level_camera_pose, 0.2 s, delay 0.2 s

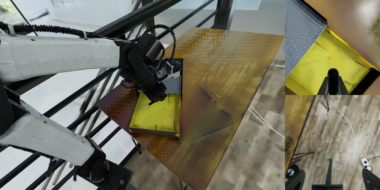R 475 163 105, 17 88 44, 92 1 -38, 94. L -2 367 340, 35 92 16, 44 -1 -90, 15. Camera 473, -14 70 70, 98 20 0
R619541276517588544592501462094 L500592335535592516544499410015

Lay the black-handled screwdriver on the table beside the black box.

L499591339535592517545499411008
